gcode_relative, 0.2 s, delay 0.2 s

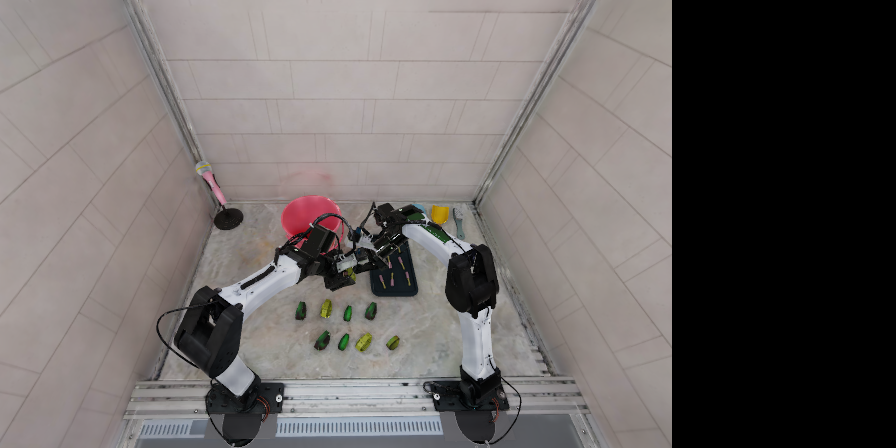R 317 -7 149, -35 72 -59, -92 -13 38, 5. L 304 18 146, 22 -64 -74, 97 20 12, 60. Camera -127 66 892, 65 -1 -76, -1 -100 0

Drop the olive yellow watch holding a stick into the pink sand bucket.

T1 G91 G1 X0.0 Y0.0 Z0.0 A0.0 B0.0 C0.0 S0.0
T2 G91 G1 X-0.4 Y0.0 Z-0.2 A0.0 B0.0 C0.0 S49.6
